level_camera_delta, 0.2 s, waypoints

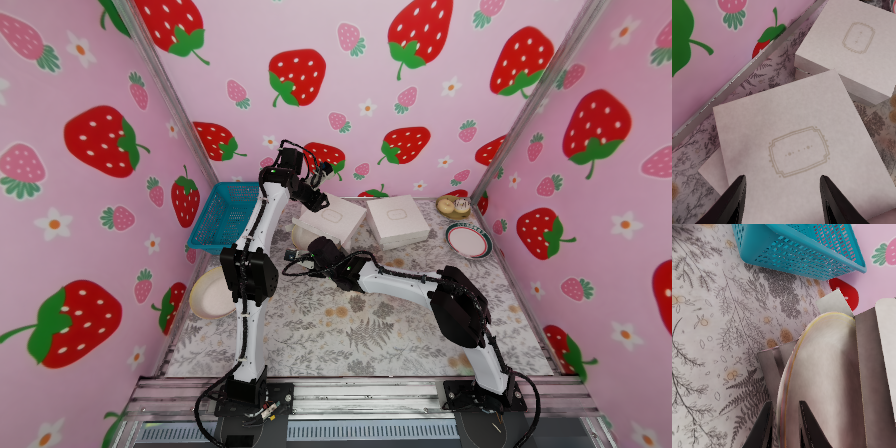R -90 681 431, -51 56 66, 27 -62 74, 20. L -53 579 587, 50 75 44, 65 1 -76, 54. Camera 798, 0 77 64, 100 0 0

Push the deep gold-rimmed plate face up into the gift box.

R497497499499494500491 L500518504496499501501
